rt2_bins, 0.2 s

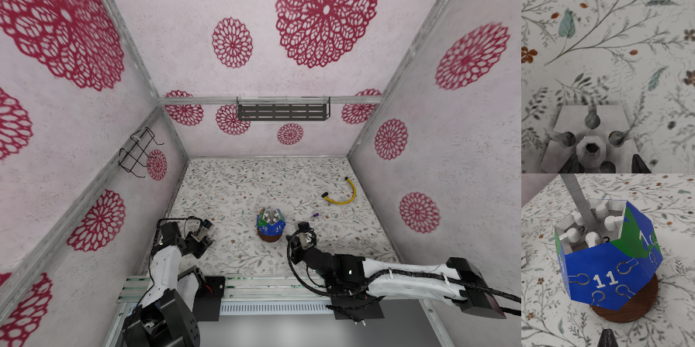R 151 -53 140, 70 55 -45, 48 -83 -28, 0. L 174 304 37, 44 -36 -82, -60 -80 4, 38. Camera -56 59 799, 64 0 -77, 0 -100 0

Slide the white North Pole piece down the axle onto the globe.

0 128 128 128 128 128 128 255 130 126 124 128 127 127 149
